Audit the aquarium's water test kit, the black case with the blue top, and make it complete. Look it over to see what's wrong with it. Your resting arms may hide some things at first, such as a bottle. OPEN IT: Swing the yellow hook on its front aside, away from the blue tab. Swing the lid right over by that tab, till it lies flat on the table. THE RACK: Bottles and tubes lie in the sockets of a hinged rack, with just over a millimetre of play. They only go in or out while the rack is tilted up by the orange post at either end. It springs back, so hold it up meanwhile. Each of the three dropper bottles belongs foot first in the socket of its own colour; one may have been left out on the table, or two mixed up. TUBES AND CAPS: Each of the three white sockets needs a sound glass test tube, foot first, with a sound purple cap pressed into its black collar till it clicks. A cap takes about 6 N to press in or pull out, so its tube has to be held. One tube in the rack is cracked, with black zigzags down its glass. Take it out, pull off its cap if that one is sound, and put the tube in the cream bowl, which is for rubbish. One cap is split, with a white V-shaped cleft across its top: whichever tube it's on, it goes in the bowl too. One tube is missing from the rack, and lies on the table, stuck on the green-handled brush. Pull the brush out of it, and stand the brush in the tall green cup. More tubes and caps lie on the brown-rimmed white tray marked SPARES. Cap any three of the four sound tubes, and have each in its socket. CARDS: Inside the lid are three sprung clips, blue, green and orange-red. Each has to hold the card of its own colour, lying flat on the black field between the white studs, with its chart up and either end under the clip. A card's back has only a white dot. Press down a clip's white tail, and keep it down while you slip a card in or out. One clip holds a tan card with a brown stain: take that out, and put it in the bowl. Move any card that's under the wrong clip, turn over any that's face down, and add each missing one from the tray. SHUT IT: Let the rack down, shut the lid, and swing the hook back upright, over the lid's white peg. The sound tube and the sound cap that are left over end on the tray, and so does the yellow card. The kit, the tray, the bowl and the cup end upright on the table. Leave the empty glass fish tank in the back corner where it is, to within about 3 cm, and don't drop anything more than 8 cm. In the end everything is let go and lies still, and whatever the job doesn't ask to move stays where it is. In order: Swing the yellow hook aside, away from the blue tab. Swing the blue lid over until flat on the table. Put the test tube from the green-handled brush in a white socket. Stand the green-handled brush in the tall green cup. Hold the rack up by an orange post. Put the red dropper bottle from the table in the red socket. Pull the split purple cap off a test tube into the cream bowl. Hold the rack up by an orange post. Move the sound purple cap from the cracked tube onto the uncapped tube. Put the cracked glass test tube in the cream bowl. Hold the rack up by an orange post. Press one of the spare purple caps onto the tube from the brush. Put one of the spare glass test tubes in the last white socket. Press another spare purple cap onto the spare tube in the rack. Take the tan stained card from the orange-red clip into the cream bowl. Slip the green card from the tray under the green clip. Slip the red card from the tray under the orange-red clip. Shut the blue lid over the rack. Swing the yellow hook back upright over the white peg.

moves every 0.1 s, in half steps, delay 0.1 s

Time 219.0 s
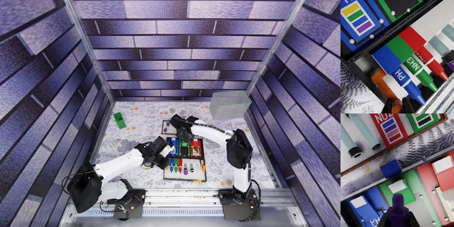C550 R527698364504596528587510452022 L499702326544589507572469438014

R533456454497484501490
R533462445496482500490
R539464428492480498490
R528464445496484498490
